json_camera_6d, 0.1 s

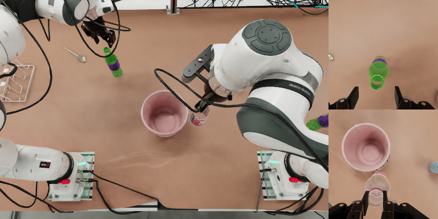R 135 -26 641, -7 24 97, 71 -67 22, 27. L -271 -297 889, 1 32 95, 94 32 -12, 64. Camera 1027, -2 -32 -95
{"right": {"position": [0.135, -0.026, 0.641], "rotation": [-0.705, -0.699, 0.122, 0.706, -0.674, 0.220], "gripper": 0.027}, "left": {"position": [-0.271, -0.297, 0.889], "rotation": [0.344, -0.890, 0.300, 0.939, 0.323, -0.120], "gripper": 0.064}}

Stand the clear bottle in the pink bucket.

{"right": {"position": [0.038, -0.056, 0.640], "rotation": [-0.697, -0.709, 0.103, 0.712, -0.669, 0.215], "gripper": 0.000}, "left": {"position": [-0.271, -0.297, 0.889], "rotation": [0.344, -0.890, 0.299, 0.939, 0.323, -0.121], "gripper": 0.064}}
